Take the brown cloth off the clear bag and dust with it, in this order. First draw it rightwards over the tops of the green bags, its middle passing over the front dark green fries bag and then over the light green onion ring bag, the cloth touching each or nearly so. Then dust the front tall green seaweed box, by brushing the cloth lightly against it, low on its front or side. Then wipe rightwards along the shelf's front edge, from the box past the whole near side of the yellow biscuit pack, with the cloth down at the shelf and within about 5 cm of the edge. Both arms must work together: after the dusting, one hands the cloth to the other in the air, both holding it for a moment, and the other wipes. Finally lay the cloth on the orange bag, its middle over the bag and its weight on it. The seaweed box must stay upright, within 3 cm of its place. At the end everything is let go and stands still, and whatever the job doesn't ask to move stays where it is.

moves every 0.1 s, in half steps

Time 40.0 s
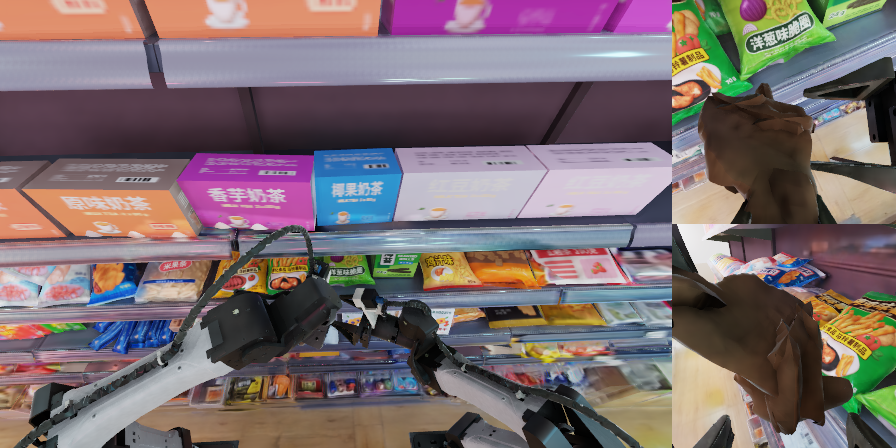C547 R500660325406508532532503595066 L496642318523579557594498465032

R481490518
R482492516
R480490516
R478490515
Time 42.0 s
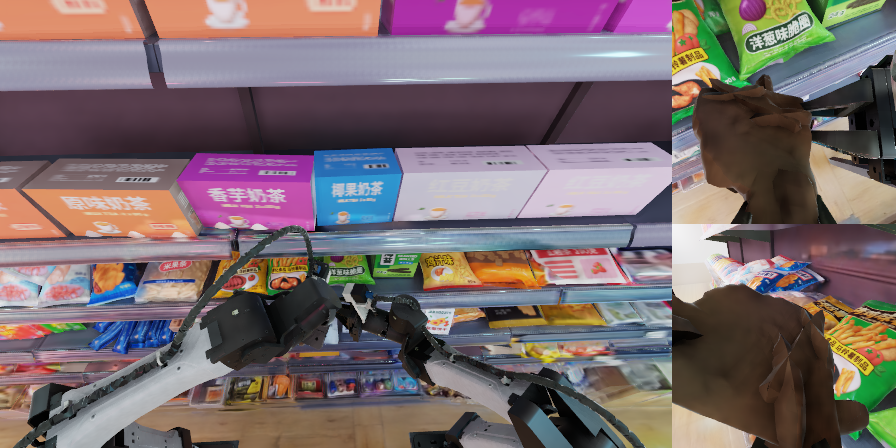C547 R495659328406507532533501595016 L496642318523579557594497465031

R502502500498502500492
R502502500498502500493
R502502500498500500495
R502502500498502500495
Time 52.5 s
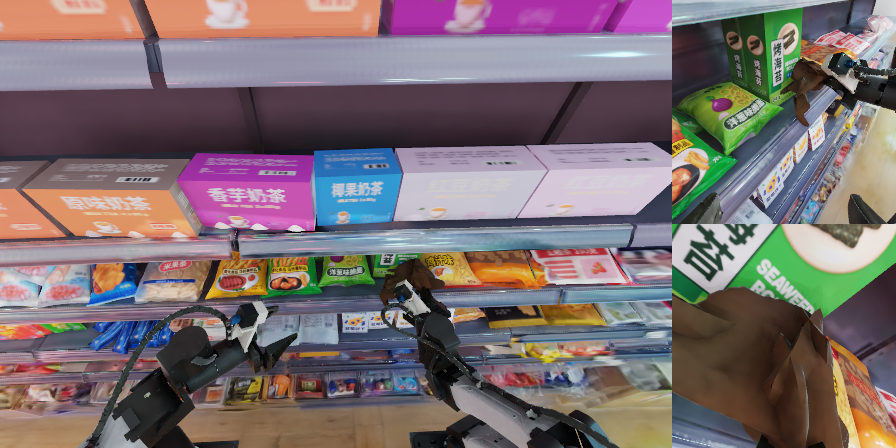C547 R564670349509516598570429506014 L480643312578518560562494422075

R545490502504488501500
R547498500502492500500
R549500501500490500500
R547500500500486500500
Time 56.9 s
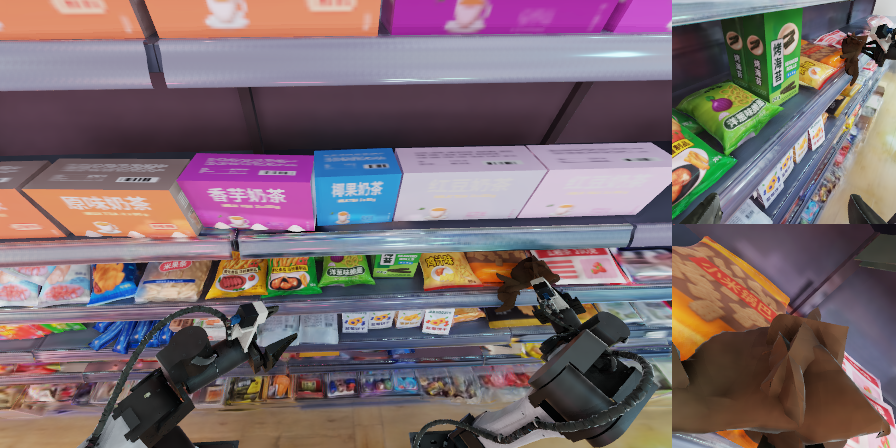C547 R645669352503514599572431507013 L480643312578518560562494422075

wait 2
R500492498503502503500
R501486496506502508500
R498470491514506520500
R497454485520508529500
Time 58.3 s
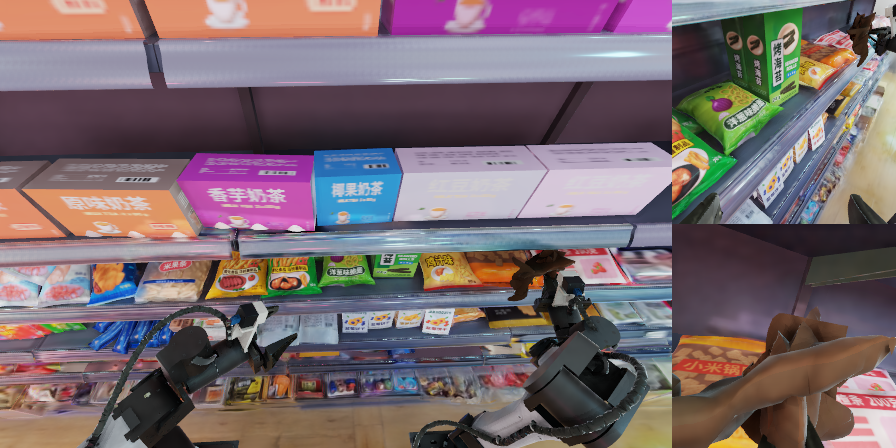C547 R641654353509490599595473489013 L480643312578518560562494422075

R479452528540508542500
R482472545536508541500
R488506553526512537500
R496526554518516529500
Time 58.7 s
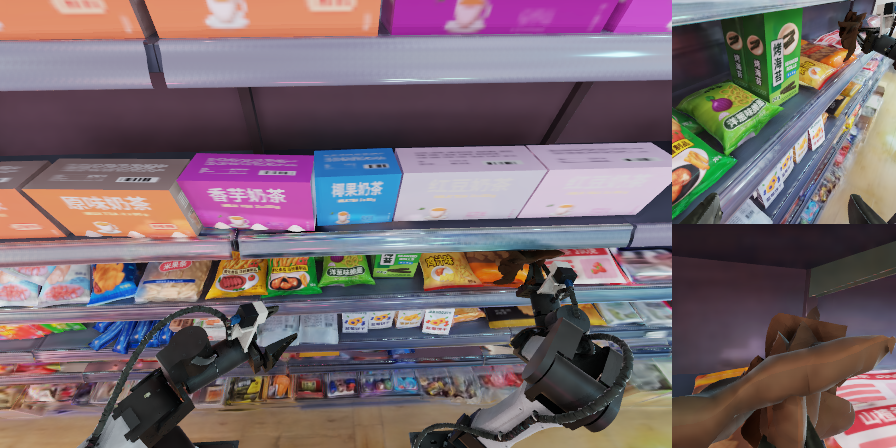C547 R635655362512482598599493487013 L480643312578518560562494422075

R503528548508522518500
R507530543500526510500
R511512523501522504500
R515514526488522506500
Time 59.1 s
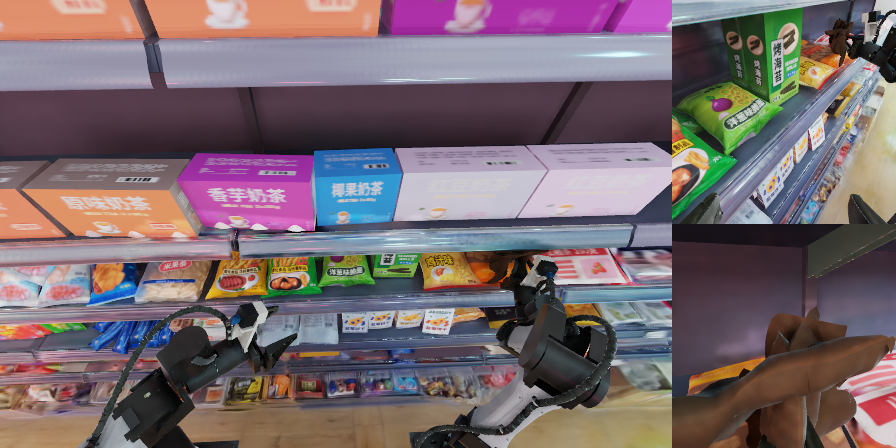C547 R633661370519484597598499481012 L480643312578518560562494422075

R516520530480522508500
R511520533478520507500
R503518531476516507500
R505522524473514508500
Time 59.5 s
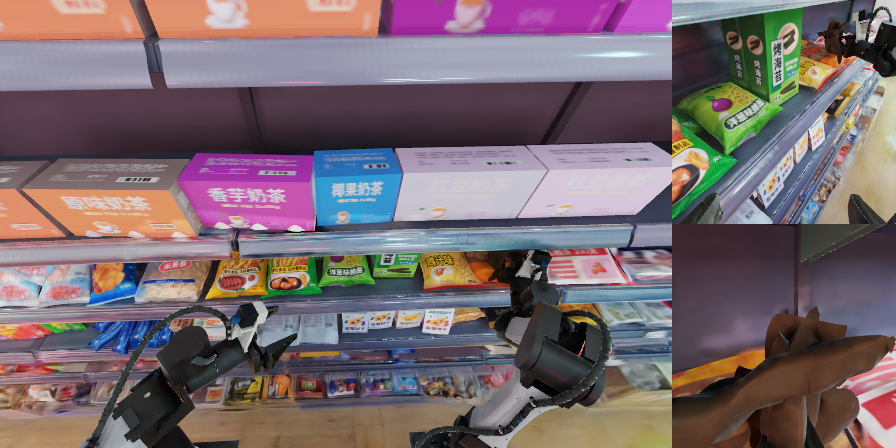C547 R634662375525492597597499475012 L480643312578518560562494422075

R506526520475514511500
R502528517475512511500
R501530515477510509500
R500528508480510508500
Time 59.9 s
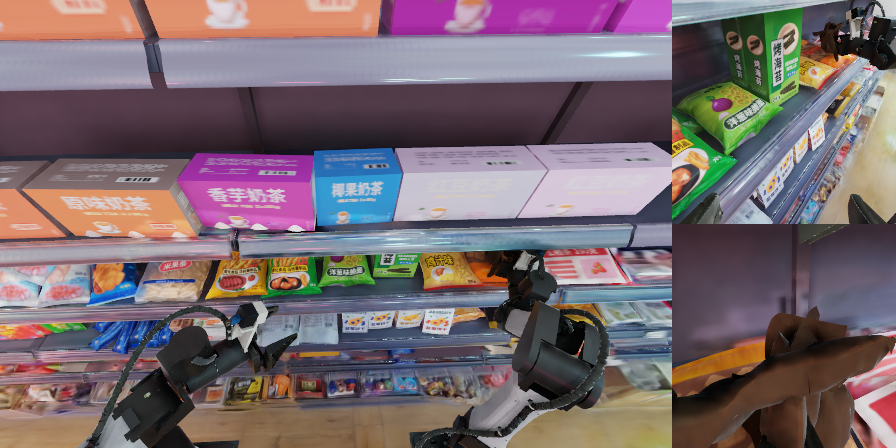C547 R635664379528501596596499472012 L480643312578518560562494422075

R501526506482508508500
R498524508482508508500
R498524508482508508500
R497516503487508505500
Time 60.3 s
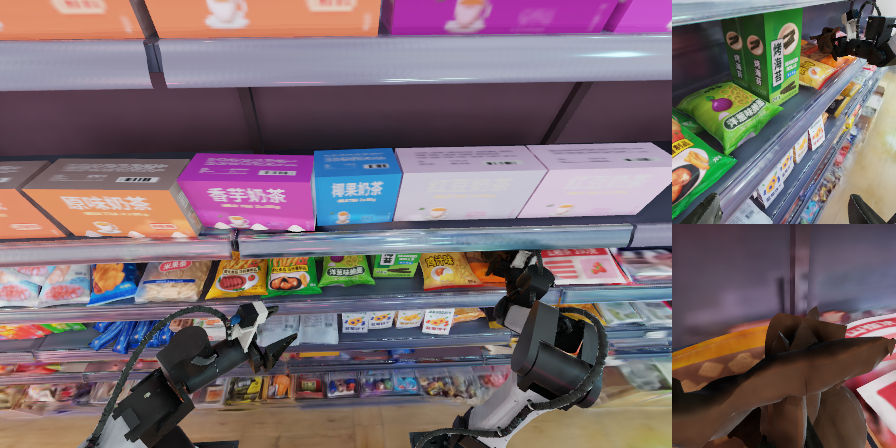C547 R635668380529510595596501471012 L480643312578518560562494422075

R498500502494506501500
R497498497496504501500
R497496495
R497496495
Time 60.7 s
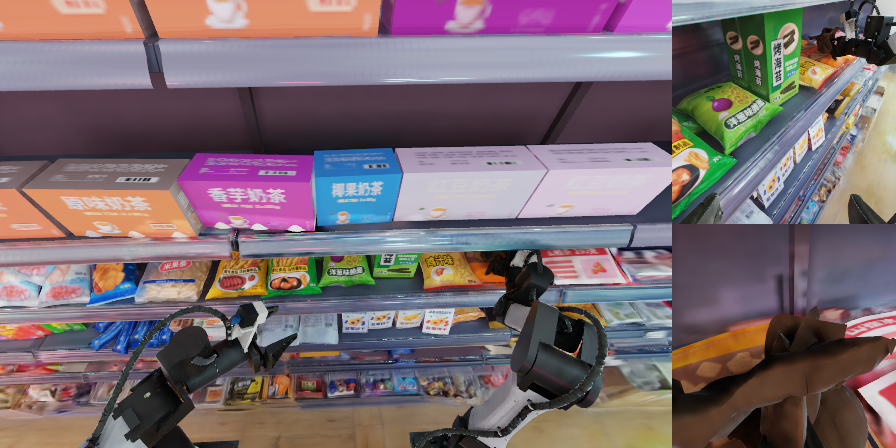C547 R635668380530511595595501470012 L480643312578518560562494422075

R495496495
R497496495
R497498497
R498498498
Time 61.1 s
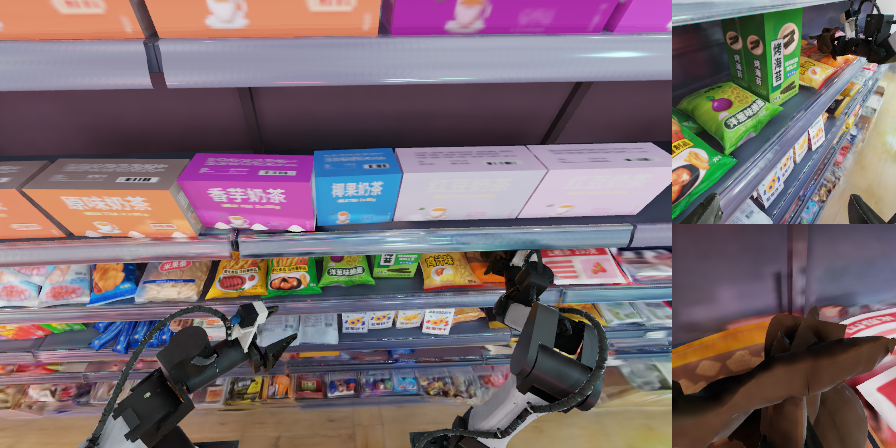C547 R635668380531513594595501469012 L480643312578518560562494422075

hold
hold
hold
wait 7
R498498500502500498533
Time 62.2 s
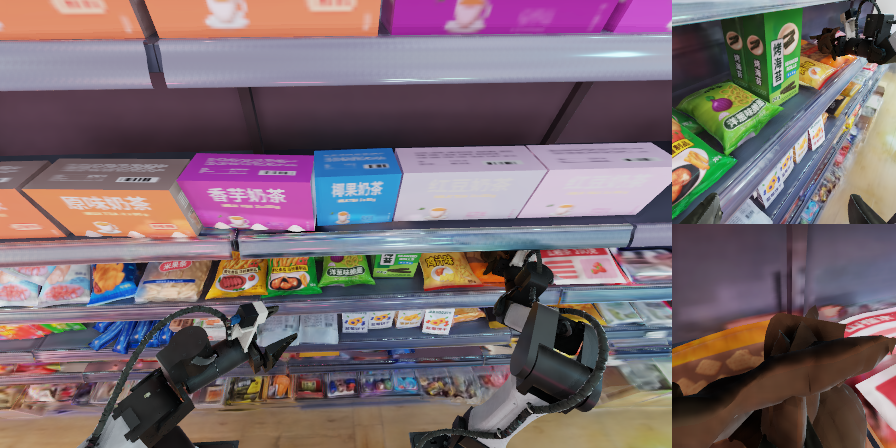C547 R634668380531513594595501468019 L480643312578518560562494422075

R500498500502500498533
R500498500502500498519
R502494502
R502496502
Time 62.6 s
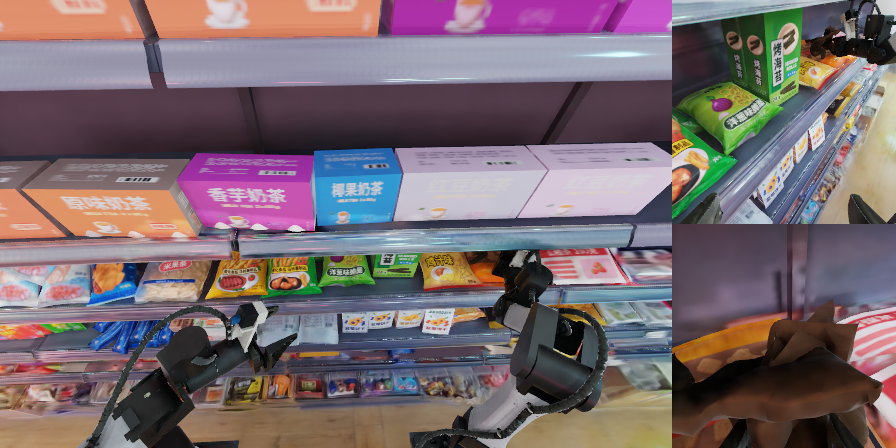C547 R634668379531513594595501469044 L480643312578518560562494422075

R502496502
R502496502
hold
R500500498
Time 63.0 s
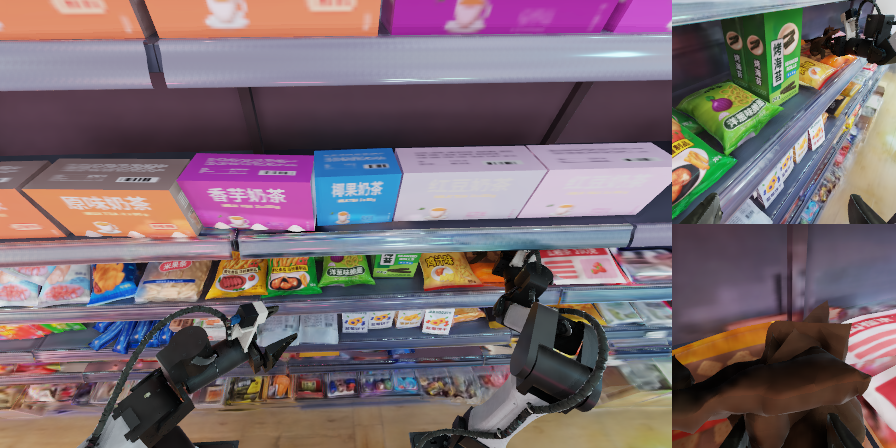C547 R634667380531512594595500469044 L480643312578518560562494422075

R499500496
R495500476
R491498457
R489492432
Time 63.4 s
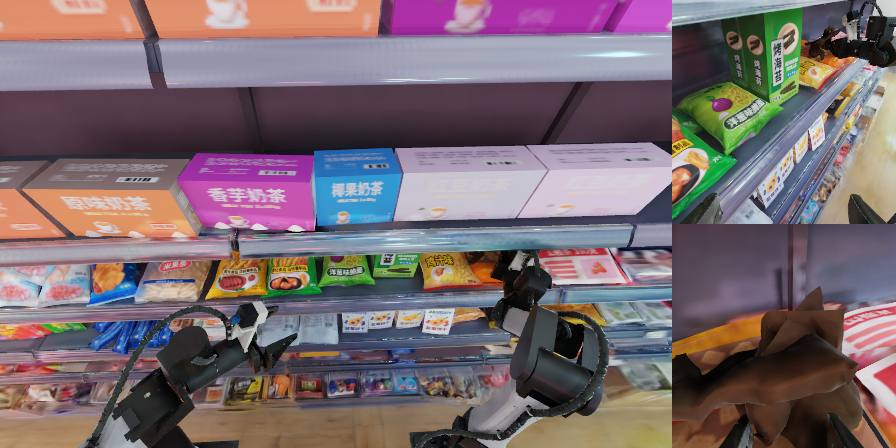C547 R633669376531513594595501468044 L480643312578518560562494422075

R488478419500498500500
R492478435
R492480435496490501536
R489492432491486504536
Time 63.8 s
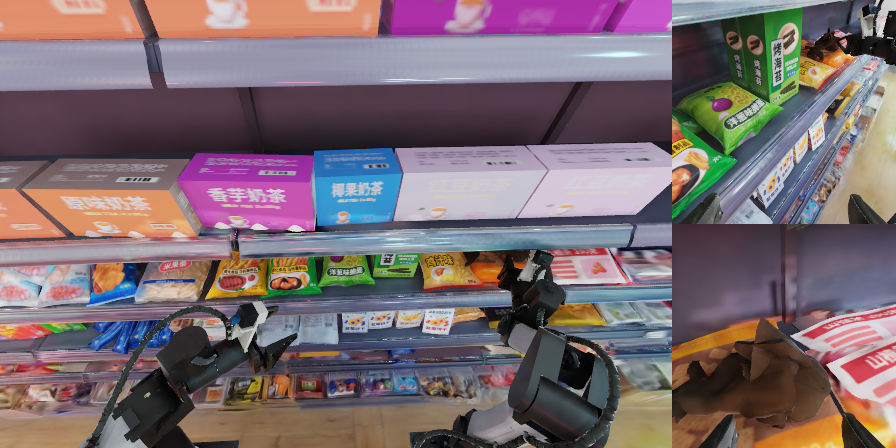C547 R632663366532509594595500468061 L480643312578518560562494422075

R488500419486482507519
R484500425484480507500
R481508440484478509500
R478520452481478510500
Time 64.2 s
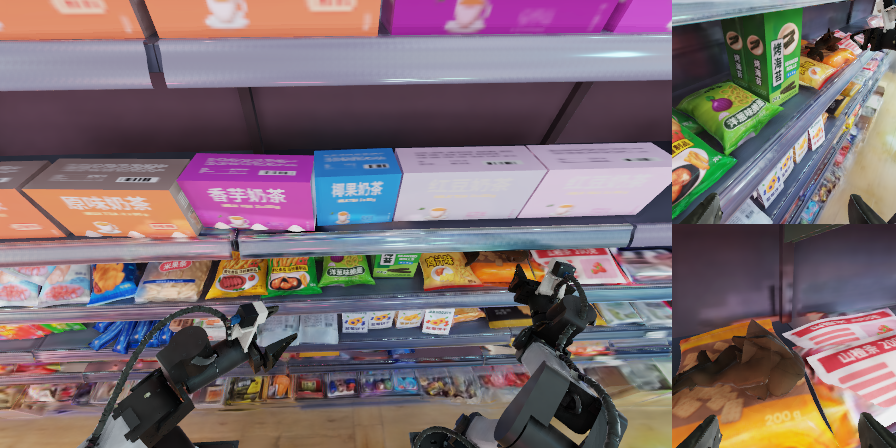C547 R633657353527510596596497473080 L480643312578518560562494422075

R478528460483480512500
R479530466483482512500
R480526471485484511500
R482524480487488511500
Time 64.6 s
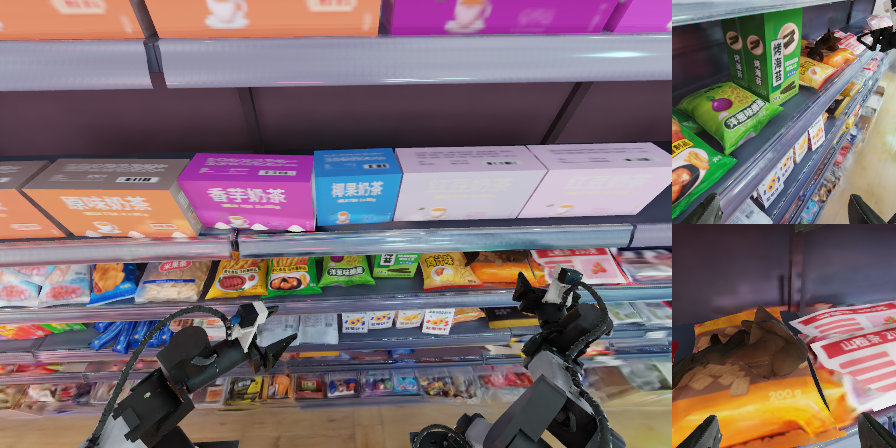C547 R631657348521515597598498479080 L480643312578518560562494422075

R486520480490490510500
R488516481491490510500
R491512477492492508500
R491508477494492507500
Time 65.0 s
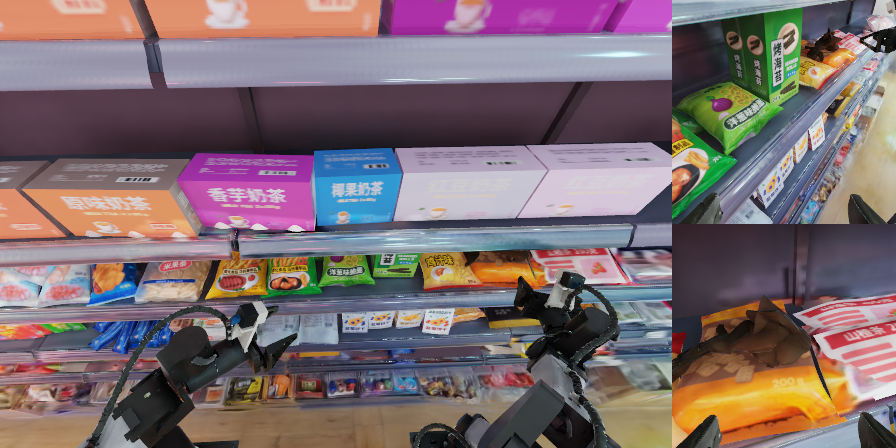C547 R631658345518518597598500482080 L480643312578518560562494422075

R490506481494492507500
R491508488494492507500
R492510492494494507500
R493510494494496507500
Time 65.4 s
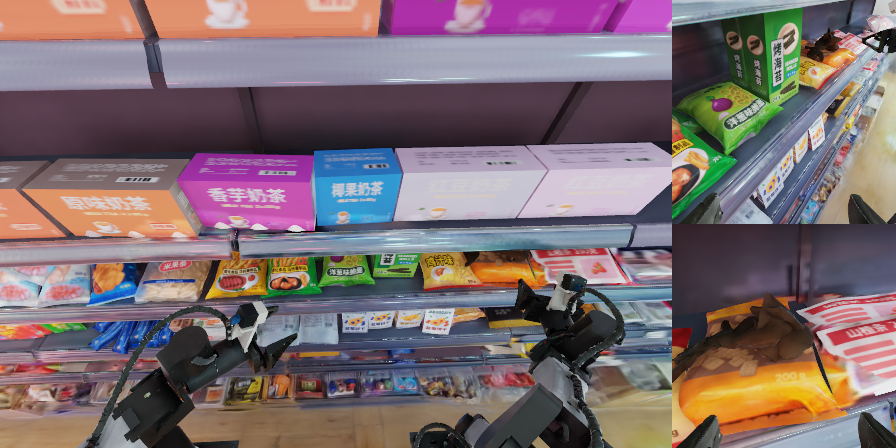C547 R630658343516519597599500484080 L480643312578518560562494422075

R495506495497496505500
R497504495497498505500
R497502495
R497502497
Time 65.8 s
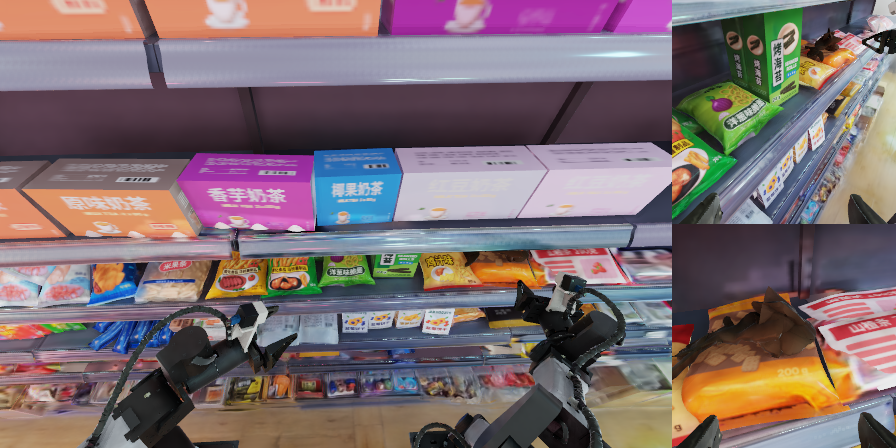C547 R630659343515520597599501484080 L480643312578518560562494422075

hold
hold
R502494500
R504494501
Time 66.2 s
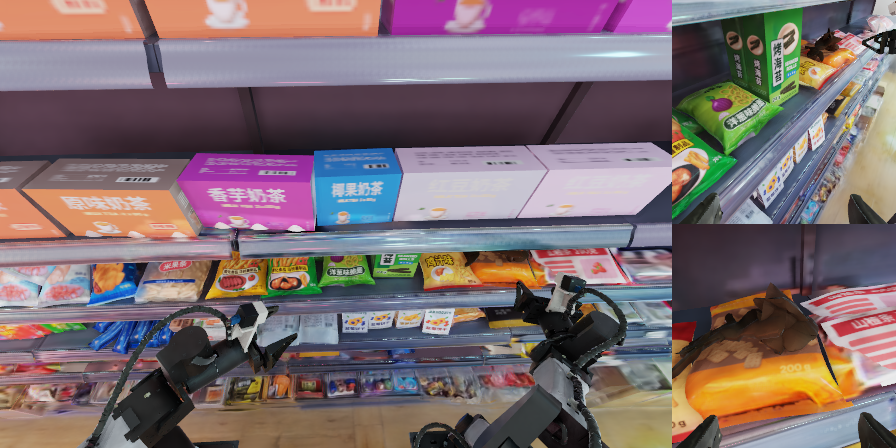C547 R629659343514521597599503485080 L480643312578518560562494422075

R502494500
hold
hold
hold
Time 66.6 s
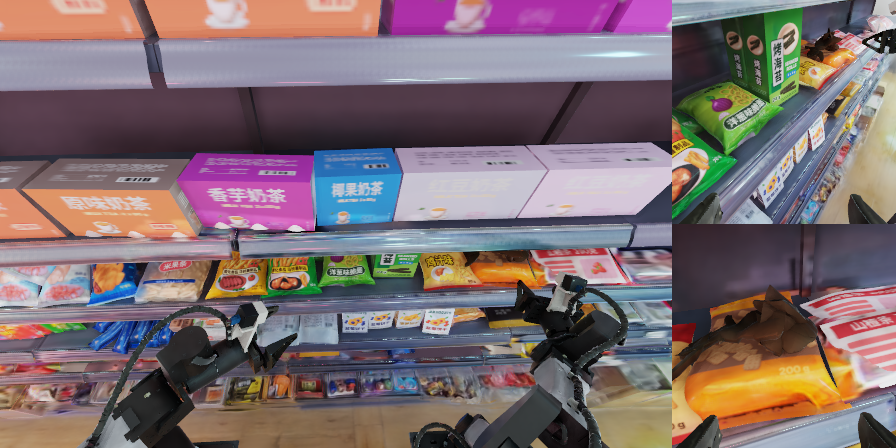C547 R629659343514521597599503485080 L480643312578518560562494422075

hold
hold
hold
hold
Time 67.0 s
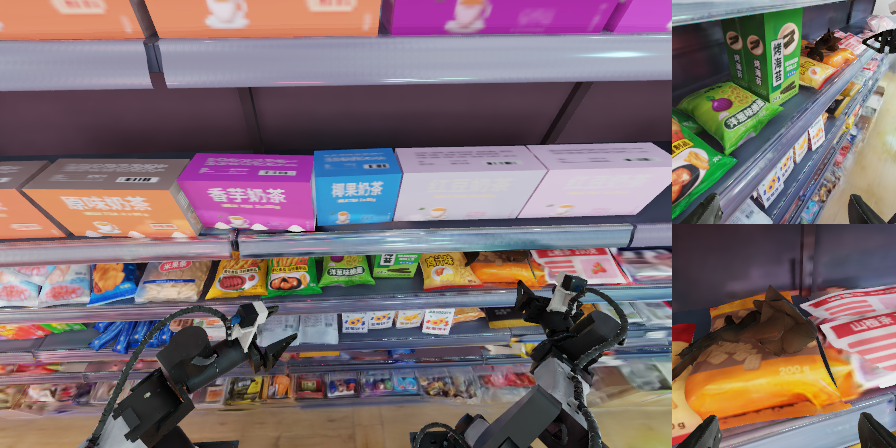C547 R629659343514521597599503485080 L480643312578518560562494422075

hold
hold
hold
hold
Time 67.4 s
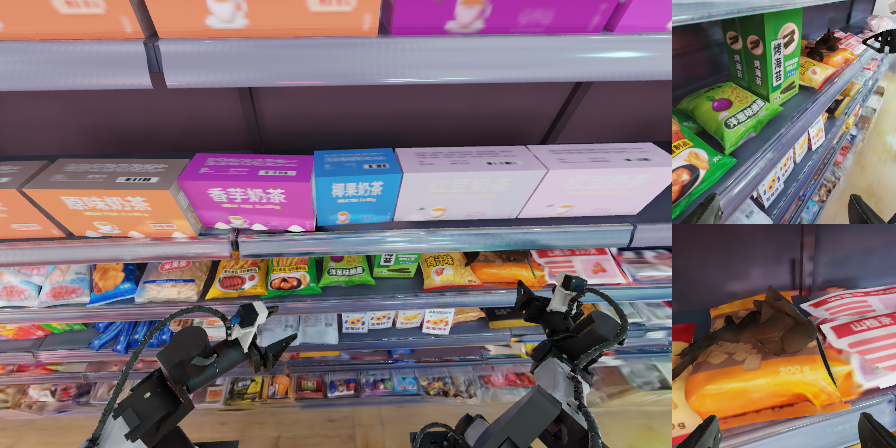C547 R629659343514521597599503485080 L480643312578518560562494422075

done
